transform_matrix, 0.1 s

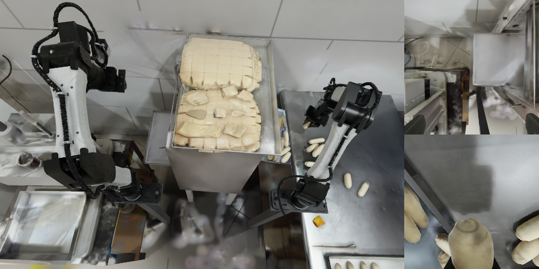R 400 -452 91, 4 14 -99, -48 -86 -14, 24. L 273 363 487, 45 2 -89, 1 -100 -2, 94. Camera -183 43 1047, 46 2 -89, 5 -100 0
right matrix: 0.876 -0.481 0.041 0.400 -0.482 -0.865 0.143 -0.452 -0.033 -0.145 -0.989 0.091; gripper: 0.024
left matrix: 0.892 0.014 0.451 0.273 0.005 -1.000 0.020 0.363 0.451 -0.016 -0.892 0.487; gripper: 0.094

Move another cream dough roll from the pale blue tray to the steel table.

right matrix: 0.901 -0.434 -0.006 0.405 -0.433 -0.899 0.063 -0.497 -0.032 -0.054 -0.998 0.076; gripper: 0.023
left matrix: 0.892 0.014 0.451 0.273 0.005 -1.000 0.020 0.363 0.452 -0.015 -0.892 0.487
